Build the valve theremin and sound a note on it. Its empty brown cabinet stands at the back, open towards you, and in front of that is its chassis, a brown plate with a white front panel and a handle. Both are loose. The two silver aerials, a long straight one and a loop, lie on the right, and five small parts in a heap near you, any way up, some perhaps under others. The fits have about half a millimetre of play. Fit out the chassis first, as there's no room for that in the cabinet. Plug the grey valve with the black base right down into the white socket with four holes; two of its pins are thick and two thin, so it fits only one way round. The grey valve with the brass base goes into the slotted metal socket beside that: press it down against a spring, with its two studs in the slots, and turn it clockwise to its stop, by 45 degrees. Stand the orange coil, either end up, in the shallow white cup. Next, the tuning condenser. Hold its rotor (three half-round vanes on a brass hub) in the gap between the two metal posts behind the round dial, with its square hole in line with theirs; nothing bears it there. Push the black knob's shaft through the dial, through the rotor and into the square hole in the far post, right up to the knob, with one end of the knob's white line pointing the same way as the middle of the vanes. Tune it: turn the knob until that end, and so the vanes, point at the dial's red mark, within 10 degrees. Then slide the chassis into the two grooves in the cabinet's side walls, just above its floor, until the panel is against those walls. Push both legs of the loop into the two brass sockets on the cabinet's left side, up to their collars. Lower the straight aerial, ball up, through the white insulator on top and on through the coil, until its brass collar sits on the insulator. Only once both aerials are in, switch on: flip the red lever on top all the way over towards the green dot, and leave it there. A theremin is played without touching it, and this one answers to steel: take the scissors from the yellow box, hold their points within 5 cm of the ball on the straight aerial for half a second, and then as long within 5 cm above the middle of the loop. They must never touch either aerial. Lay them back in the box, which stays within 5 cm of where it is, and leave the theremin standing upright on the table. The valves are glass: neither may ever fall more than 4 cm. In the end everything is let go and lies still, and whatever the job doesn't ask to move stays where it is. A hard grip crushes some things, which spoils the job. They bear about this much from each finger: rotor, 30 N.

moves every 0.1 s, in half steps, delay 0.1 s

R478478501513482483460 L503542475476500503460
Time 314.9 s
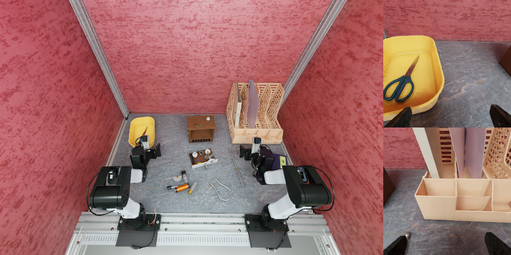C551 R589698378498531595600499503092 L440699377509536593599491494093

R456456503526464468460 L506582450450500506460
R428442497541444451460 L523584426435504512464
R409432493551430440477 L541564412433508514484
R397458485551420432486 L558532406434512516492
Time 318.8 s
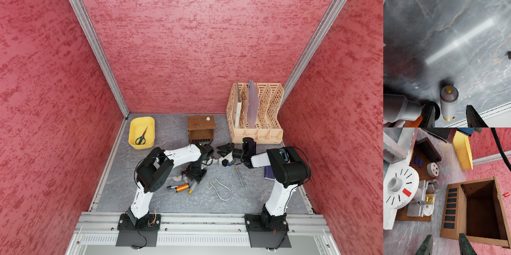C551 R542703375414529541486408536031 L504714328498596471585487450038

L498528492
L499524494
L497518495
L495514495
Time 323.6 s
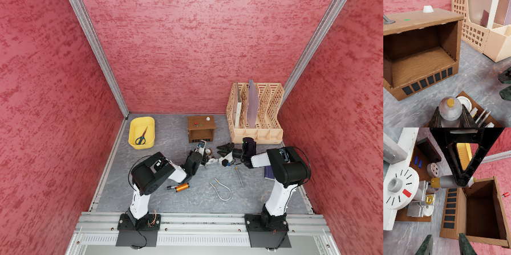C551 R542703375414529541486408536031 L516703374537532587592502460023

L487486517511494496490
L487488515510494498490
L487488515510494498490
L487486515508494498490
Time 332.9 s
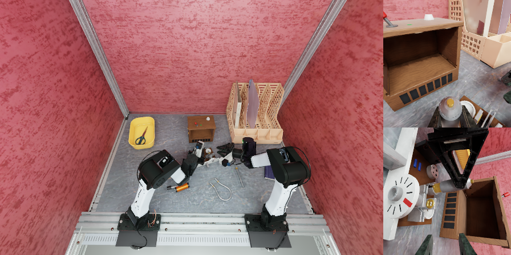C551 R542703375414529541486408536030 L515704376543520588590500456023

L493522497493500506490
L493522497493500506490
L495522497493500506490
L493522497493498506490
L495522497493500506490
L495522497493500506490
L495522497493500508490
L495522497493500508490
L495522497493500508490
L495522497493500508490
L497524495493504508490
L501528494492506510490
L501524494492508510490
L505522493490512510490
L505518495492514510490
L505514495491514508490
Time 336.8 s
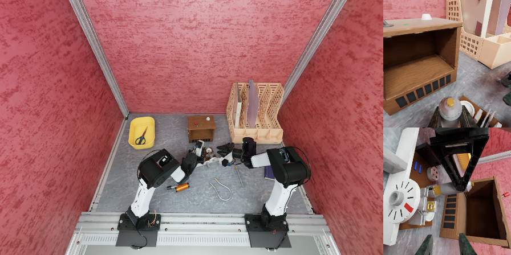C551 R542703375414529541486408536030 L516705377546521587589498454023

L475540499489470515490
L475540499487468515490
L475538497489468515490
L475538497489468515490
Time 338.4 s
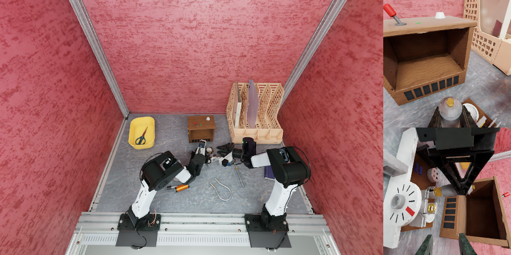C551 R542703375414529541486408536030 L517704378529523593596499471023

L512520481493536508490
L512522481493536508490
L512522479494536509490
L512522479494536509490
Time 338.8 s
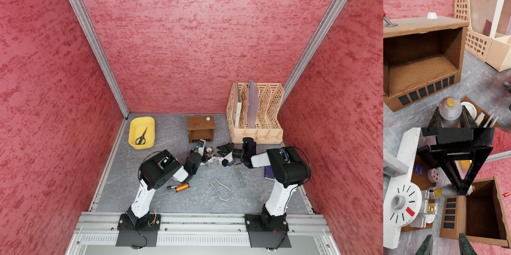C551 R542703375414529541486408536030 L517704378539523589592499461023

L510522478494536509490
L510524478494536509490
L509524476496536509490
L509524476496534509490
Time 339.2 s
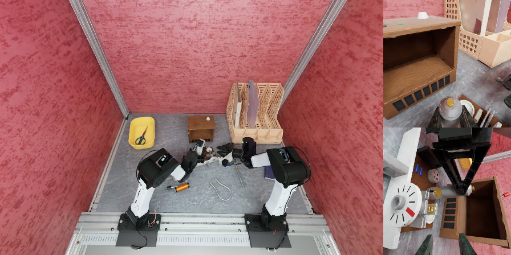C551 R542703375414529541486408536030 L517704379548523584587499450023

L507522476496532509490
L503522477495530507490
L492508491499518504490
L480500504500506502490
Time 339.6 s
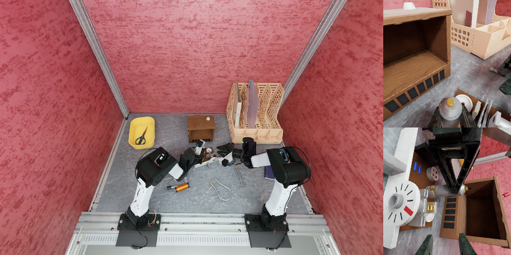C551 R542703375414529541486408536030 L517707378557527578581500441023

L471504508500486502490
L462508514500470502490
L475516505501464504490
L483524497501462504490
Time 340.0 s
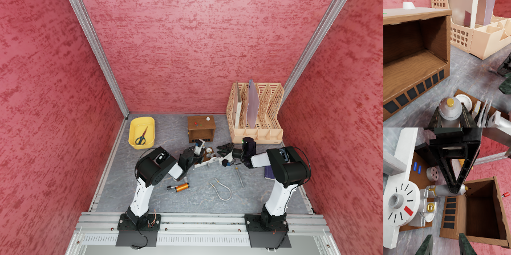C551 R542703375414529541486408536030 L517707378556526578581499442023

L489524496501468506490
L493524495499476504490
L493524495495484505490
L491524496495490505490
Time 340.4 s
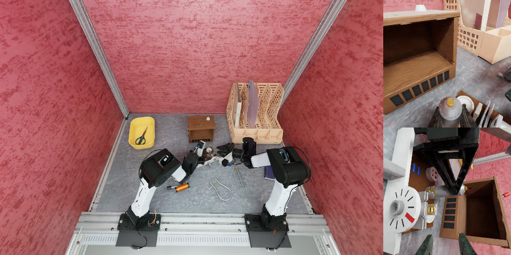C551 R542703375414529541486408536030 L517707378546524586588500453023

L491524496495494505490
L491524496495496505490
L491524496495498507490
L491524496493498508490
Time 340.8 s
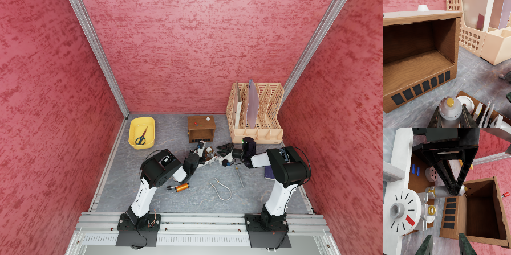C551 R542703375414529541486408536030 L518707378544524587589500455023

L491524496493498508490
L491524496493498508490
L491526494493498508490
L491526494493498508490
L491524496493498508490
L491526496493498508490
L491524496495498507490
L510522481495518505490
L530520469495540505490
L533520462495560505490
L535522454495576505490
L528524449493584506490
L523528446491588506490
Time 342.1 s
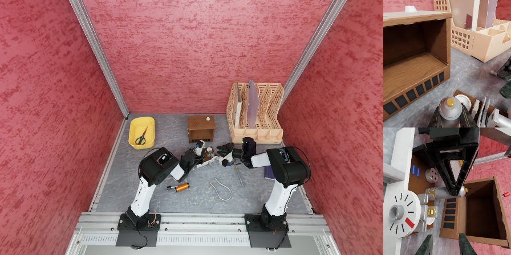C551 R542703375414529541486408536030 L518707378558523578580500440023

L517530443489590506490
L512534442489590508490
L507534443489586506490
L503536444487582505490
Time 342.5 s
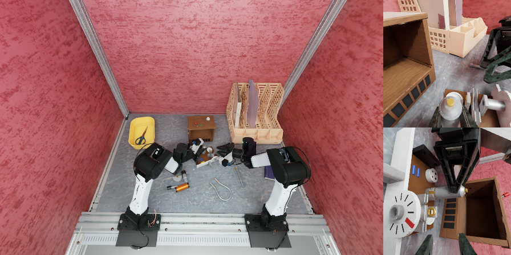C551 R542703375414529541486408536030 L518707379581524553555500416023

L498528460489570504490
L494524473492560502490
L494520481494542501490
L494514489496528501490
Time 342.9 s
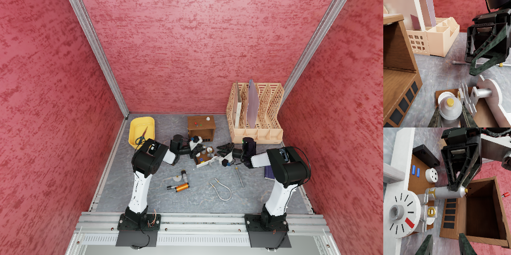C551 R542703375414529541486408536030 L518707381593524526527499404023

L495516487498516502490
L497516484498512502490
L497516484500508502490
L497516484500508502490
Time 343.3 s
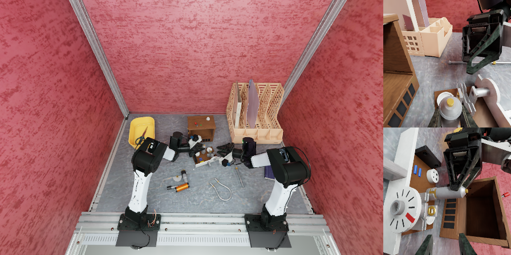C551 R542703375414529541486408536030 L518707381595525520521498402023

L495516485500506502490
L495516485498506502490
L495516487
L495516487
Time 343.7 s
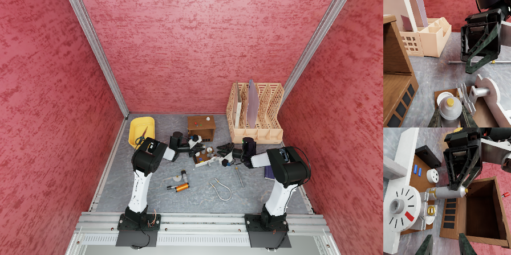C551 R542703375414529541486408536030 L518707381595524519520500402023

L496514489
L496514491
L496514491
L496514491494502501490
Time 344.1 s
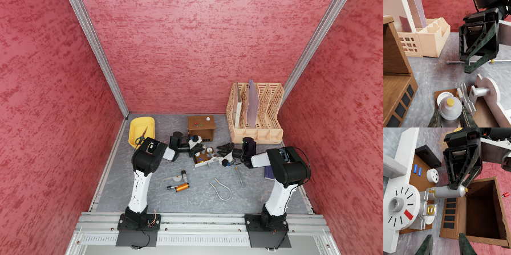C551 R542703375414529541486408536030 L518707381595524518519501402023

L496514491494502501490
L496514491494502501490
L496514491494502501490
L496514491494502501490
L496514491494502501490
L496514491494502501490
L496514491494502501490
L497516486494506501490
L496518482492510502490
L497516484492512502490
L499514486494512501490
L498512492495512503490
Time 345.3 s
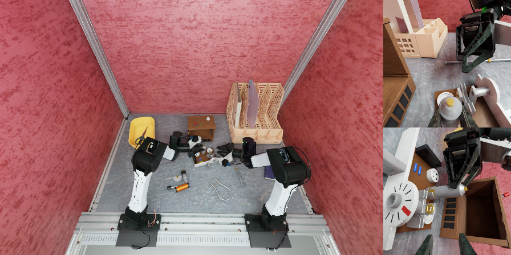C551 R542703375414529541486408536030 L518707380596524515515501401023

L500508498496510503490
L500506500498508502490
L500506502
L498506502
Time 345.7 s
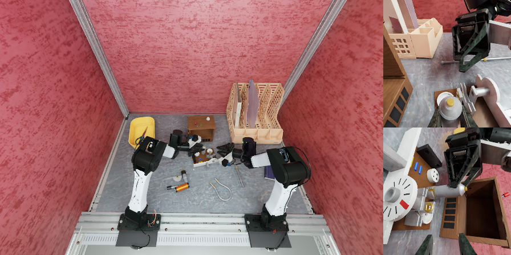C551 R542703375414529541486408536030 L518707380597524509510500400023

L498506502
L498506502500498500514
L500506502500498500509
L501502504502498500505
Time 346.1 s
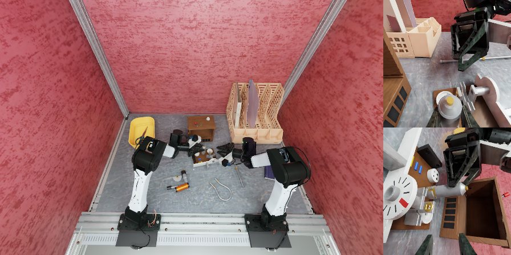C551 R542703375414529541486408536030 L518710379596526507509496400030

L500500500500500500500
L500500500500500500500
hold
hold
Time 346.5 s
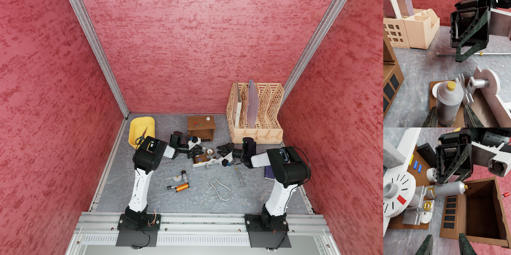C551 R542703375414529541486408536030 L517713378596527506508491401033

hold
hold
L497498495500502500505
L492498489496502503505
L482486483496504503500
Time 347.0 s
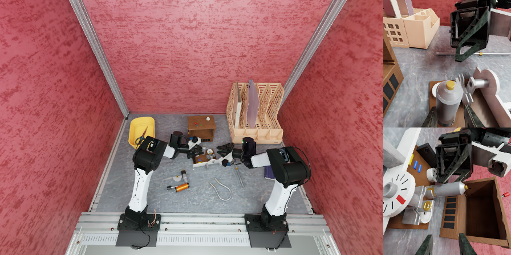C551 R542703375414529541486408536030 L517713378596527505508490401035

L474474481497504505500
L456464474499506506500
L445450471504508507500
L441442473515512513500
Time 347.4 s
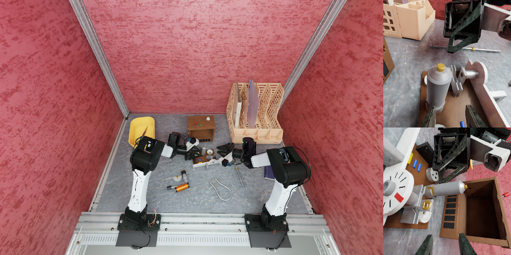C551 R542703375414529541486408536030 L512714373595532499506480402037

L443432479528516519500
L459430478540528526500
L469428480550536533500
L474430481560548543500
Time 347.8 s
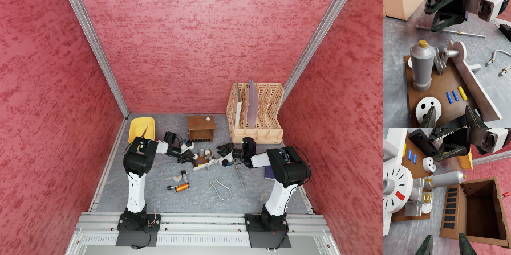C551 R542703375414529541486408536030 L503714366589544489500476403037

L471432477564558552500
L472432475568568561500
L474432475571576567500
L473432477574578570500
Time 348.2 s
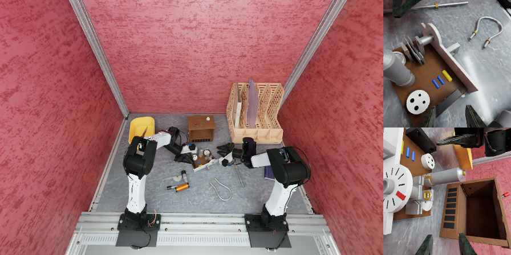C551 R542703375414529541486408536030 L499710360568569475476488404037

L470432484576578572500
L473438489578576572500
L476444495578574570500
L481452496577570568500
